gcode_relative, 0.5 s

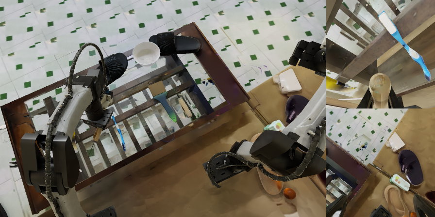R 156 -518 317, 32 -33 -89, -74 -67 -1, 93. L 319 123 57, -18 15 -97, -64 -76 1, 21. Camera 11 -1 860, 32 -14 -94, -40 -92 0

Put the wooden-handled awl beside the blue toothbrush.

T2 G91 G1 X-31.9 Y-50.2 Z4.1 A-0.2 B0.6 C-52.9 S0.0
